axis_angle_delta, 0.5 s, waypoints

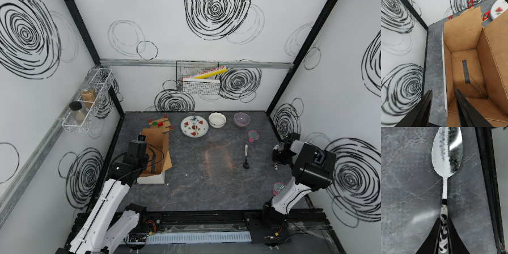R 310 -471 19, 19 -9 -98, -35 -94 2, 13. L 240 319 212, 67 28 -69, 0 -93 -37, 43. Camera -138 82 884, 64 -3 -77, -2 -100 2

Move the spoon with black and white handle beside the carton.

right position: -1.9 6.2 6.0; rotation: 0.04 -0.27 0.96 11.4; gripper: 0.6
left position: 0.0 0.0 0.0; rotation: 0.16 0.75 0.64 0.1; gripper: 4.4
